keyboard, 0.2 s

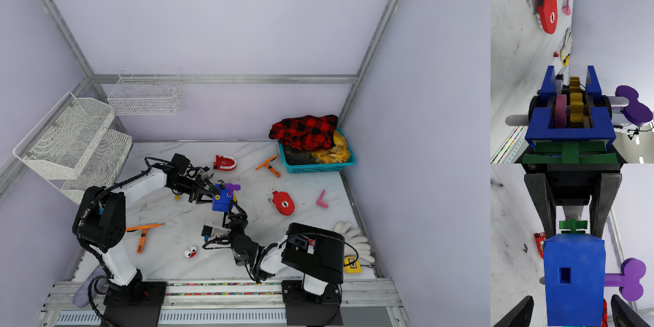R -55 711 349, -29 2 96, 29 -95 11, 74. L -107 697 393, 93 26 -24, 30 -95 11, 47. Camera 883, 0 79 62, 100 -1 0

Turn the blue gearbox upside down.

R> a1 w5 L> x45
